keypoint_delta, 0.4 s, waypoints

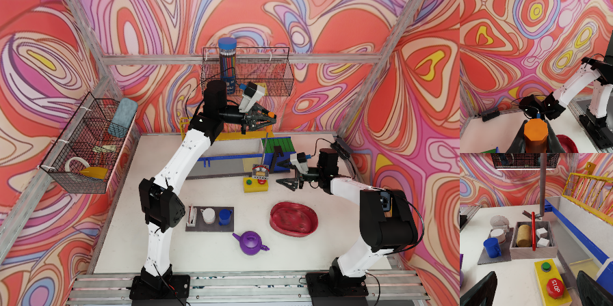R 194 699 479, -98 14 17, 17 -1 99, 79. L 129 435 494, 99 0 -17, -17 1 -99, 17. Camera 891, 0 77 64, 100 0 0

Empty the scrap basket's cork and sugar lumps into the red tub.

R468501508501505487497506497 L500503501504500518498501484
